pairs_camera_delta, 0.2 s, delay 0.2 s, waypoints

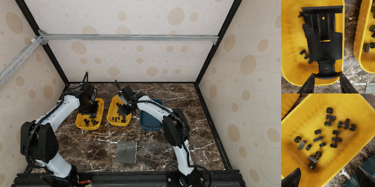R -88 110 909, -30 33 90, 76 -49 43, 93. L -305 123 861, -2 45 89, 100 2 1, 43. Camera 866, 2 -65 -76

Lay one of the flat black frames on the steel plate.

R: position x=-24 y=+5 z=-1 rotation rx=+0.9 ry=-13.0 rz=-15.4 grip=-5 | L: position x=+80 y=+85 z=-57 rotation rx=-0.7 ry=+28.3 rz=+32.1 grip=-5
